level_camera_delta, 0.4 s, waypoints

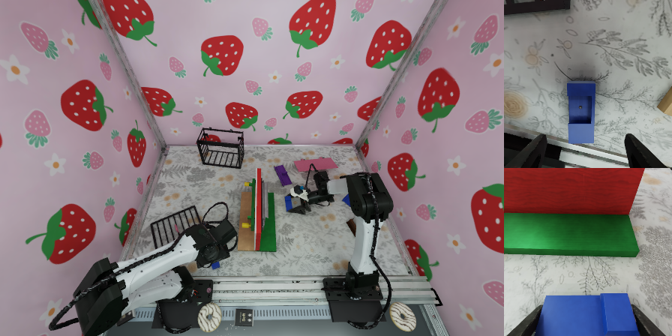R 182 863 474, -88 47 -1, -1 1 100, 72. L -142 821 224, -3 99 12, 94 -1 35, 70. Camera 878, 0 78 62, 100 0 0

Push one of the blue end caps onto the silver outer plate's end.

R500499502500500501465 L496502499499499502500
